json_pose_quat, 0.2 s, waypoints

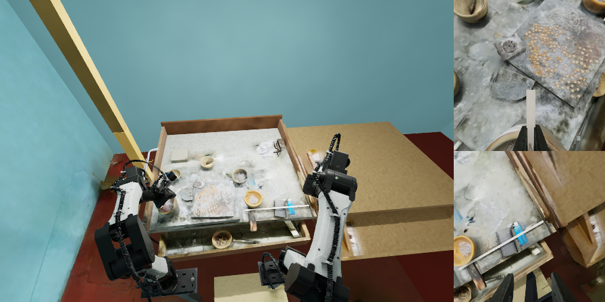R 208 -349 266, 43 -25 -87, -50 -87 0, 36. L 306 222 144, 33 -56 -76, -84 -54 3, 6. Camera -128 5 878, 68 -5 -73, -8 -100 -1
{"right": {"position": [0.208, -0.349, 0.266], "rotation": [0.066, 0.934, -0.249, 0.246], "gripper": 0.036}, "left": {"position": [0.306, 0.222, 0.144], "rotation": [0.180, 0.827, -0.443, 0.297], "gripper": 0.006}}

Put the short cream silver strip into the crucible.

{"right": {"position": [0.208, -0.350, 0.266]}, "left": {"position": [0.312, 0.215, 0.148], "rotation": [0.182, 0.804, -0.458, 0.333], "gripper": 0.001}}
